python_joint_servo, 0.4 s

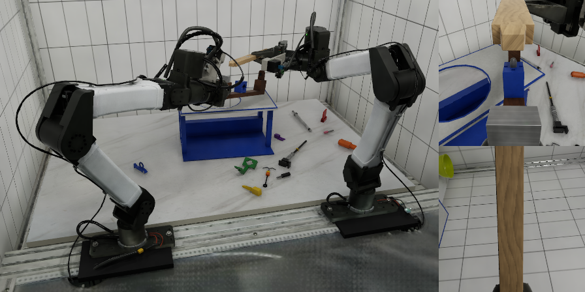R joints 11 77 54 25 -49 -84, 364 -105 338, 50 87 2, 6 -6 100, 12. L joints -53 59 48 -4 -8 -2, 240 22 289, 67 -69 -27, -71 -70 1, 24. Camera -759 259 685, 85 -19 -49, -22 -98 0
right.servo_j([0.195, 1.345, 0.944, 0.433, -0.854, -1.472])
right.gripper.move(0.012)
left.servo_j([-0.919, 1.035, 0.833, -0.070, -0.135, -0.038])
left.gripper.move(0.024)

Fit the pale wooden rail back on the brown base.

right.servo_j([0.207, 1.350, 0.869, 0.506, -0.831, -1.472])
right.gripper.move(0.000)
left.gripper.move(0.000)
